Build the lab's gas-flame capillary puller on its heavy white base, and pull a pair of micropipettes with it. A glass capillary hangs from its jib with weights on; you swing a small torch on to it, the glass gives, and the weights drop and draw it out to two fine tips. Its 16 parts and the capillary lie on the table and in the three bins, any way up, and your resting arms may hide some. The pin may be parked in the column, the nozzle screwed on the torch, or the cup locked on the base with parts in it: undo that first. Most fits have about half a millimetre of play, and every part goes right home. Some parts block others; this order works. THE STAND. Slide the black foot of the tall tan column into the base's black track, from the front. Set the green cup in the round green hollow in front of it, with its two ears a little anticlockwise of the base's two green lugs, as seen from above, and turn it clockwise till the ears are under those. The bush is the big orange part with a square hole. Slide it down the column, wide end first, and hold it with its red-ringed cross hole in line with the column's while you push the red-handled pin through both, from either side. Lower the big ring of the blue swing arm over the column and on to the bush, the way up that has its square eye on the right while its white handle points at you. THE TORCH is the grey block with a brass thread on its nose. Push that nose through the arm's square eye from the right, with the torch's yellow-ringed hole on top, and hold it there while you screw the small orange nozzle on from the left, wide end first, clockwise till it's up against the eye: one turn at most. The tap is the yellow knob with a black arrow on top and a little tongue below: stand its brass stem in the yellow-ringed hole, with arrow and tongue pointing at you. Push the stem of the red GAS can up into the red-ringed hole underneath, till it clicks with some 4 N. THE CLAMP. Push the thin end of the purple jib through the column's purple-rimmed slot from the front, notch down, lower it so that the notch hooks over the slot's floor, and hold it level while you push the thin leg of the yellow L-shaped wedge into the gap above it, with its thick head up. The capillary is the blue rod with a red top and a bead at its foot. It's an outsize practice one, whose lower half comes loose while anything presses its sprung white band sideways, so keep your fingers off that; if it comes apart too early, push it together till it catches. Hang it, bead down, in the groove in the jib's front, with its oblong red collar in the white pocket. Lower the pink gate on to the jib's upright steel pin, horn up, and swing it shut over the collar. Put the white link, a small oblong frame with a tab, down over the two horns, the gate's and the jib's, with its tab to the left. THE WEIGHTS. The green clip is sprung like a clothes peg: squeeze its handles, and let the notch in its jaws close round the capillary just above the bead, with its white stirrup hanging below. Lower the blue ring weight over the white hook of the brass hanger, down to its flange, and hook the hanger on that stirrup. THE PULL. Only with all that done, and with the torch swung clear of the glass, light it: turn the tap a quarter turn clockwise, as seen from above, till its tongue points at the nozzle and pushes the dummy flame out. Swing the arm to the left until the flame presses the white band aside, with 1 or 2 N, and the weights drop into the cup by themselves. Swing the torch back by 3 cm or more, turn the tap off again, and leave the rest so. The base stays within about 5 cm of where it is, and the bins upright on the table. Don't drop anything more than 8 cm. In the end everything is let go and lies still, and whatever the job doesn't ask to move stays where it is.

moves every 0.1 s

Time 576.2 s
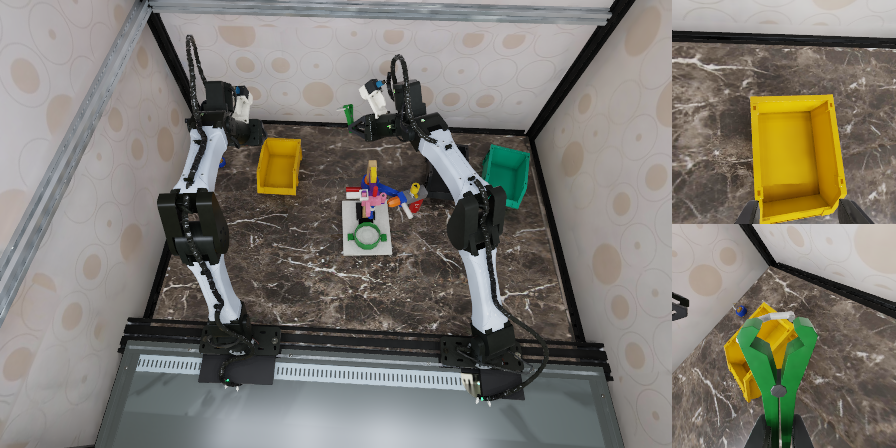C562 R504691420421548539560547564012 L443696418526578557597478485046

R491425501520506512490 L516477492505502495500
R489430497518508510490 L524471490506504494500
R484433490516509510490 L530461487508505493500
R477430485517507510490 L537452486510507493500
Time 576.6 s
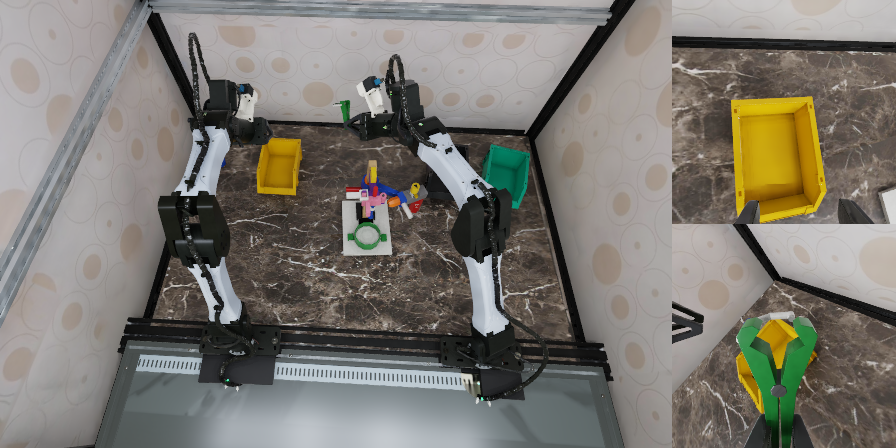C562 R500685416422545544562547562012 L449692417531575558595475482046

R477430484517506511490 L537450485510507493500
R483434490516505510490 L536451485510507492500
R490439495516504510490 L535450486510506492500
R493444498515503509490 L534448487511506492500
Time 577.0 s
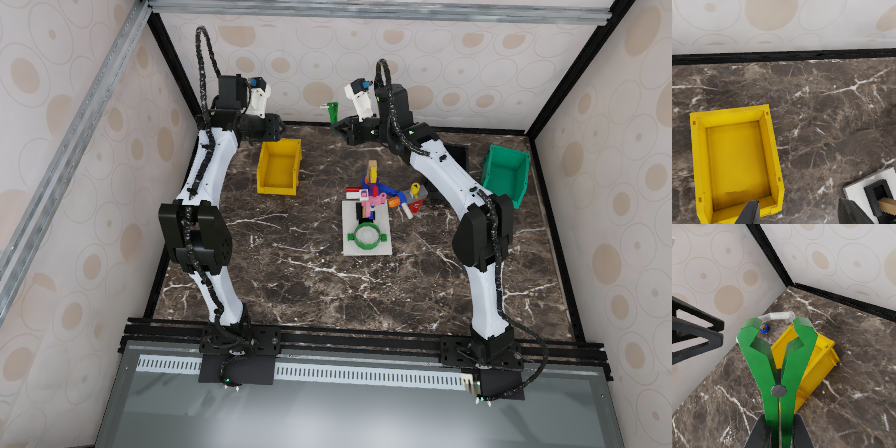C562 R493680410422542546562547562012 L460684413539570559592471473046

R497449501514503509490 L534444487512506492500
R498449504514503509490 L534441487513507492500
R500448505514502509490 L533441487513506492500
R501448506515502508490 L534441487513506492500
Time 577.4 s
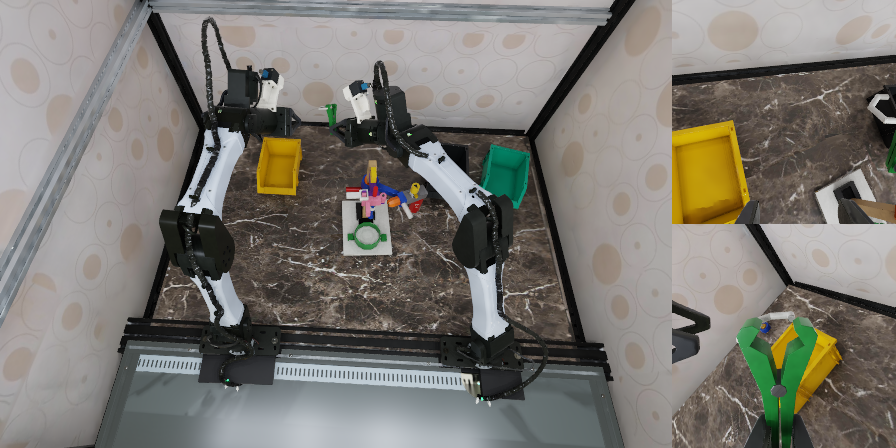C562 R493680409422543546563548561012 L470674410547564561588468465046

R501447505515502508490 L534442486512507491500
R501447506515502508490 L533442486512507491500
R501449505515501508490 L522452488510504493500
R500457505513501507490 L520457490510503494500
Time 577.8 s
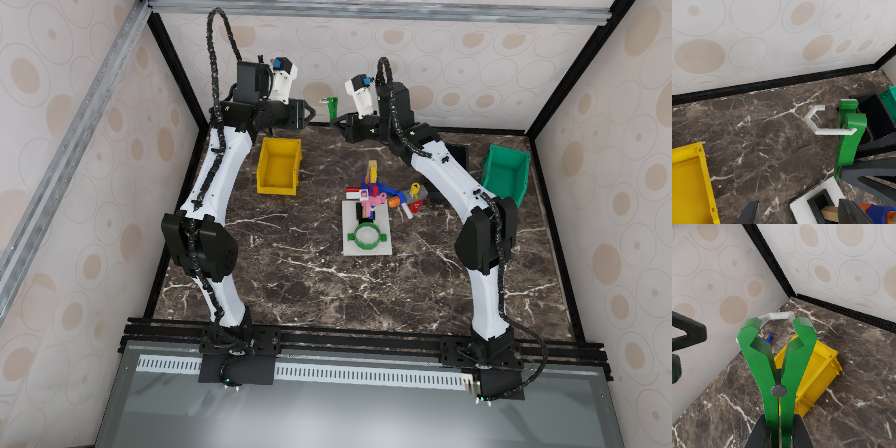C562 R493673409422537550562545564012 L479665408554558561584466458046

R499470505510500506490 L519461492509503494500
R499484505506500503490 L520460493510503494500
R499497504 L519460495511503494500
R500503503 L516465496510503495500
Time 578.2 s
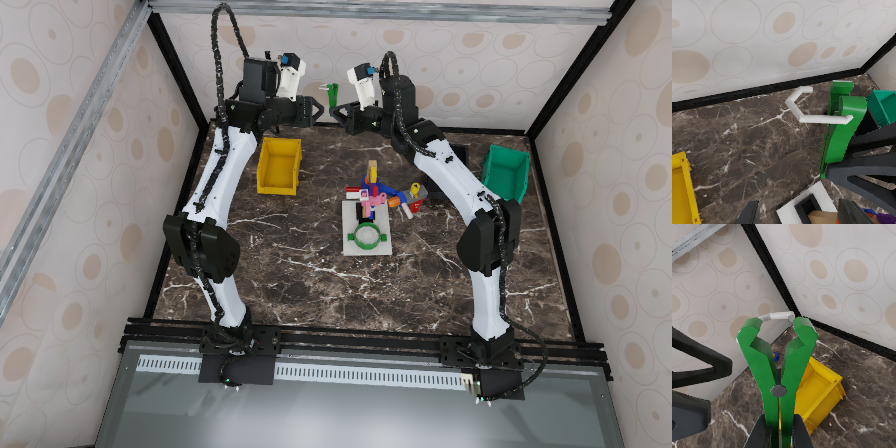C562 R493665410420529553560543567012 L485661407557555561582465455046

R500507502 L510469498509502495500
R499509501 L508472501508501496500
R499509501 L508478503507501496500
R499509501 L509482505507501497500
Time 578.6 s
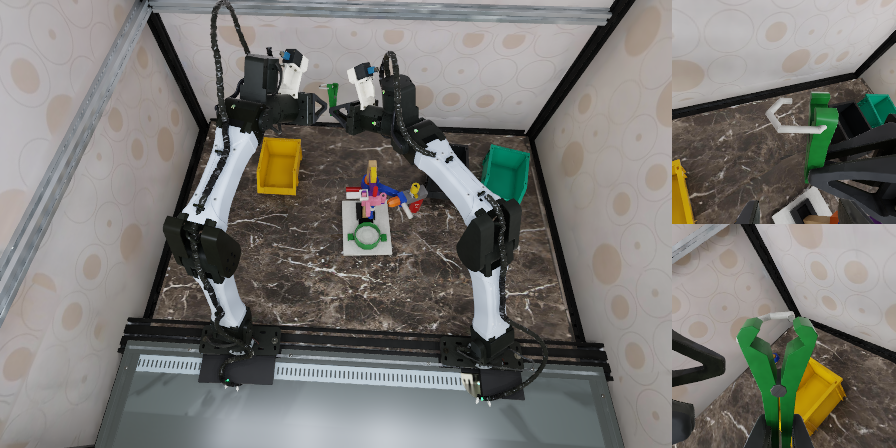C562 R493665410420529553560543567012 L486658406559553562581465453046

R499508501 L510488506506501497500
R499508501 L510490508505501498500
R499508501 L509489508506500498500
R499508501 L507486507506500497500
